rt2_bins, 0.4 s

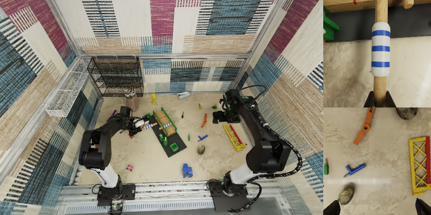R 327 -315 189, 20 0 -98, -1 -100 0, 94. L 359 199 66, 25 -44 -86, -92 -39 -7, 14. Camera -111 61 889, 62 -2 -78, -3 -100 0

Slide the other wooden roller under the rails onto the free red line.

0 128 128 128 128 128 128 0 136 128 122 127 129 133 255
